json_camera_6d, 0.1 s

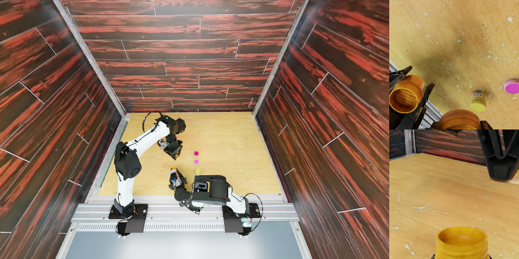R -120 250 818, -38 -69 62, 92 -38 14, 31. L -108 160 810, 12 81 57, 47 -56 69, 31. Camera 884, 0 -62 -79
{"right": {"position": [-0.120, 0.250, 0.818], "rotation": [-0.141, -0.622, -0.771, 0.915, -0.378, 0.138], "gripper": 0.031}, "left": {"position": [-0.108, 0.160, 0.810], "rotation": [-0.875, -0.186, 0.447, 0.468, -0.557, 0.685], "gripper": 0.031}}

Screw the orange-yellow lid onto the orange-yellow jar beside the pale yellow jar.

{"right": {"position": [-0.120, 0.250, 0.818], "rotation": [-0.141, -0.622, -0.770, 0.916, -0.378, 0.137], "gripper": 0.018}, "left": {"position": [-0.123, 0.165, 0.781], "rotation": [-0.919, -0.027, 0.393, 0.339, -0.562, 0.754], "gripper": 0.018}}
